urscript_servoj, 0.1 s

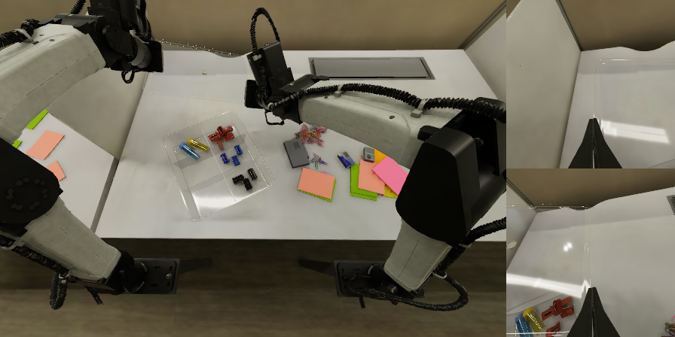R joints 36 120 95 -15 14 30, 489 1 138, 74 24 -63, 12 -96 -24, 1. L joints -7 112 101 -32 -19 2, 543 303 208, 72 24 -65, 11 -96 -24, 1. Camera 57 5 554, 41 1 -91, 1 -100 -1
servoj([0.6363, 2.0928, 1.6499, -0.2684, 0.2413, 0.5167]) # right
rq_move(253) # right
servoj([-0.1147, 1.9556, 1.7542, -0.5608, -0.3254, 0.0272]) # left
rq_move(253) # left

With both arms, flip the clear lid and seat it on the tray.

servoj([0.6940, 1.8968, 1.5138, -0.3219, 0.3630, 0.7014]) # right
rq_move(255) # right
servoj([-0.1596, 1.9289, 1.9070, -0.6793, -0.2943, 0.1520]) # left
rq_move(255) # left
